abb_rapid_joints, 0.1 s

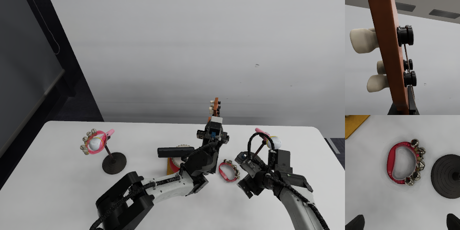R joints -11 65 45 -45 -16 -50, 263 -255 126, 45 19 -87, 63 -76 16, 93. L joints -54 106 67 71 -37 18, 369 -98 384, 88 -20 42, -24 -97 4, 10. Camera -50 38 840, 67 2 -74, 3 -100 0
T_ROB_R: MoveAbsJ [-11.3,64.8,45.0,-45.1,-15.6,-49.7], vmax, fine, tool0;
T_ROB_R: g_MoveTo 92.7;
T_ROB_L: MoveAbsJ [-54.4,105.8,66.8,70.9,-37.1,17.8], vmax, fine, tool0;
T_ROB_L: g_MoveTo 10.1;

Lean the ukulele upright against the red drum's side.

T_ROB_R: MoveAbsJ [-1.2,66.3,39.4,-36.9,-10.0,-40.1], vmax, fine, tool0;
T_ROB_R: g_MoveTo 94.0;
T_ROB_L: MoveAbsJ [-55.7,107.2,66.4,63.1,-43.7,9.5], vmax, fine, tool0;
T_ROB_L: g_MoveTo 0.0;
